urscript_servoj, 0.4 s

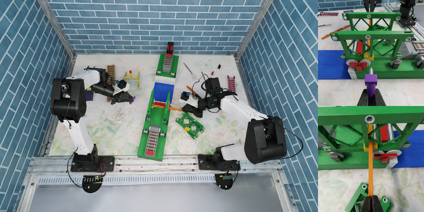R joints 11 77 44 -35 -41 -58, 246 -142 116, 14 70 -70, 98 -21 -2, 5. L joints -4 112 73 -67 67 107, 295 129 136, -17 -91 -38, -98 18 0, 9. Camera -171 13 890, 49 -3 -87, -1 -100 2
servoj([0.1955, 1.3371, 0.7644, -0.6184, -0.7134, -1.0197]) # right
rq_move(240) # right
servoj([-0.0650, 1.9479, 1.2725, -1.1696, 1.1622, 1.8619]) # left
rq_move(229) # left

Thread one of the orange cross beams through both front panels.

servoj([0.2241, 1.3421, 0.7703, -0.5943, -0.7104, -0.9933]) # right
rq_move(255) # right
rq_move(255) # left
